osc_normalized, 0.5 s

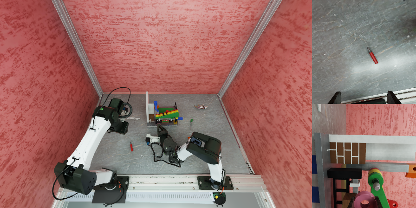R 317 26 126, 95 30 -2, 1 4 100, 25. L 238 248 216, 20 -5 -98, -26 -97 -1, 54. Camera -126 56 892, 64 -1 -77, 0 -100 1

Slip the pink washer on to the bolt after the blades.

[-0.002, 0.000, 0.001, -0.003, 0.005, -0.002, 1.00, 0.000, 0.000, 0.000, 0.000, 0.000, 0.000, -0.17]
